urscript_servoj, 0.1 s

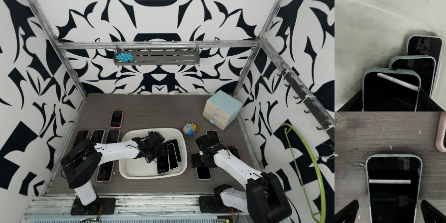R joints 21 68 33 -44 4 21, 194 -242 30, 19 1 -98, 0 -100 -1, 90. L joints -53 102 60 -20 0 -65, 252 -19 36, 28 -36 -89, 17 -89 42, 76. Camera -128 -42 885, 63 -1 -78, -2 -100 0
servoj([0.3636, 1.1880, 0.5746, -0.7634, 0.0730, 0.3613]) # right
rq_move(3) # right
servoj([-0.9221, 1.7827, 1.0485, -0.3499, -0.0082, -1.1416]) # left
rq_move(42) # left

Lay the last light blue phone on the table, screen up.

servoj([0.4760, 1.1691, 0.8252, -1.0394, 0.1094, 0.4200]) # right
rq_move(1) # right
servoj([-0.9082, 1.6381, 1.2239, -0.7007, -0.0134, -1.1012]) # left
rq_move(87) # left
